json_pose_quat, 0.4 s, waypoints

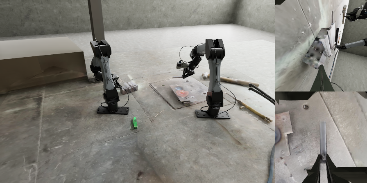R 406 -193 53, 4 45 -89, 100 4 6, 15. L 214 291 49, -1 -87 -50, -1 -50 87, 0. Camera -862 96 675, 85 6 -52, 7 -100 0
{"right": {"position": [0.406, -0.193, 0.053], "rotation": [0.145, -0.669, -0.705, -0.184], "gripper": 0.015}, "left": {"position": [0.214, 0.291, 0.049], "rotation": [0.500, 0.866, -0.009, -0.002], "gripper": 0.000}}

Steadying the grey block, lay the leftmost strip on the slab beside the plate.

{"right": {"position": [0.398, -0.194, 0.042], "rotation": [0.163, -0.667, -0.707, -0.170], "gripper": 0.000}, "left": {"position": [0.200, 0.296, 0.036], "rotation": [0.479, 0.877, -0.016, -0.033]}}
